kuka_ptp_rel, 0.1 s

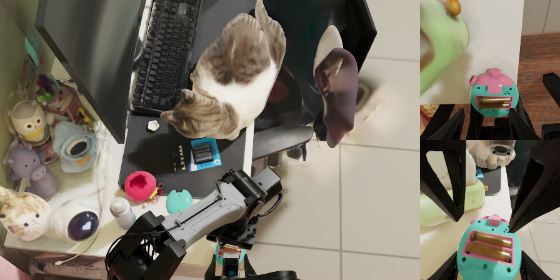R joints 91 115 33 -29 71 112, 158 -50 13, 94 -11 -31, -11 -99 1, 69. L joints -54 115 85 -68 2 -36, 190 -49 56, -11 9 -99, -33 -94 -5, 53. Camera -115 27 1219, 43 -5 -90, -11 -99 0

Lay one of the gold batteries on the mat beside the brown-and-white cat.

R: PTP_REL {A1 -0.01, A2 -0.03, A3 0.01, A4 0.03, A5 -0.03, A6 -0.06}
R: GRIP(62.9)
L: PTP_REL {A1 0.00, A2 -0.19, A3 -0.26, A4 0.36, A5 0.04, A6 0.06}
L: GRIP(54.5)
